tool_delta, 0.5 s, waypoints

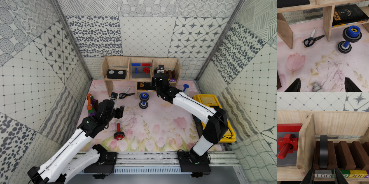R 149 554 585, 6 28 96, 100 -2 -6, 33. L -123 621 379, 23 56 80, 96 0 -28, 68. Camera 881, 1 78 62, 100 -1 0

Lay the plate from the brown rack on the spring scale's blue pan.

R500500500500500500499 L490500501500498500501
